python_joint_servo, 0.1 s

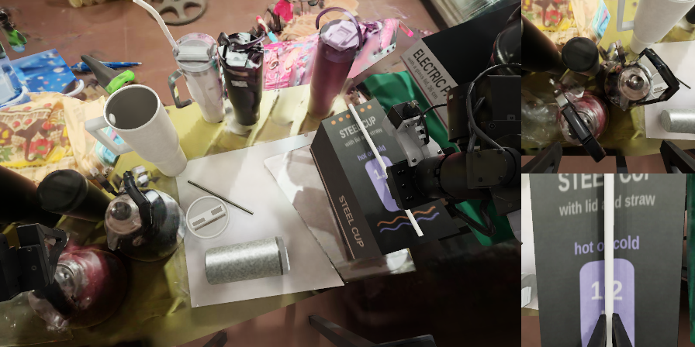R joints -10 83 84 -71 -6 -18, 313 -266 223, 32 5 -94, 15 -99 0, 6. L joints 13 77 99 -84 6 11, 279 279 323, 48 2 -88, 1 -100 -1, 92. Camera 179 -19 680, 38 -4 -92, -16 -99 -2
right.servo_j([-0.181, 1.456, 1.464, -1.247, -0.100, -0.317])
right.gripper.move(0.006)
left.servo_j([0.222, 1.343, 1.736, -1.460, 0.101, 0.187])
left.gripper.move(0.092)

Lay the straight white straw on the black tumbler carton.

right.servo_j([-0.179, 1.451, 1.463, -1.253, -0.103, -0.319])
right.gripper.move(0.000)
